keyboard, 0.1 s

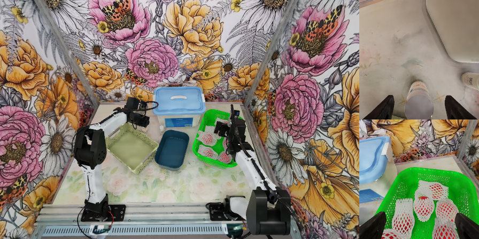R 256 674 528, 4 45 89, 99 13 -11, 92. L -228 787 640, 20 85 49, 93 -1 -37, 68. Camera 879, 0 77 64, 100 -1 0

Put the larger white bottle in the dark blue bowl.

L> f2 k1 x1
